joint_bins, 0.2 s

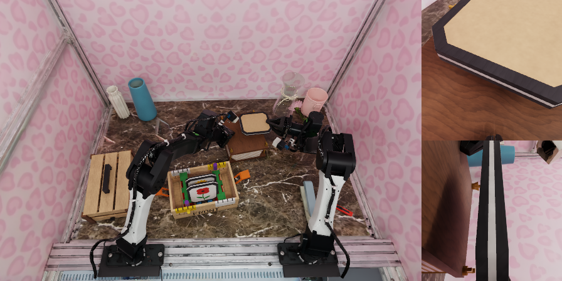R joints -10 134 74 54 -80 -96, 498 -221 120, 34 94 0, 1 0 100, 12. L joints -32 126 87 4 23 15, 464 -62 93, 43 -73 -54, -86 -52 2, 3. Camera -136 20 940, 55 1 -83, -1 -100 -2

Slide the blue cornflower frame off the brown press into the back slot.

130 117 128 115 131 136 0 134 112 112 124 132 132 7
